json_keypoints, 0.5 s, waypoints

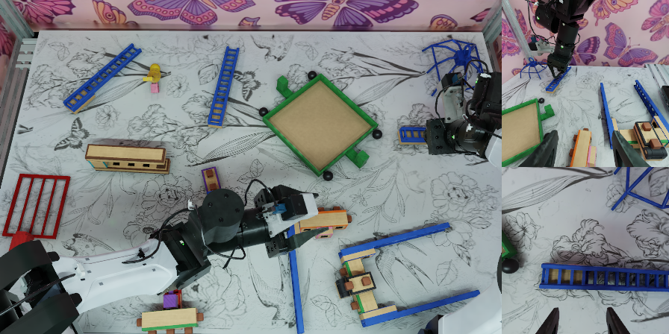R 421 -379 74, 48 1 -88, 10 -99 4, 44. L 220 -103 179, 26 -94 -20, -96 -24 -11, 54. Camera 3 2 866, 40 0 -92, 0 -100 0
{"right": {"points": [363.5, -379.6, 179.4, 417.5, -346.8, 72.4, 423.6, -410.4, 75.1]}, "left": {"points": [188.8, 10.6, 203.1, 184.6, -111.7, 175.1, 255.9, -93.6, 183.3]}}

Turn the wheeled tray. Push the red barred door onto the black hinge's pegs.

{"right": {"points": [382.8, -263.0, 204.4, 415.4, -232.5, 88.5, 378.0, -283.6, 82.1]}, "left": {"points": [250.5, 100.5, 211.0, 269.2, -12.7, 159.5, 336.9, 18.8, 170.1]}}
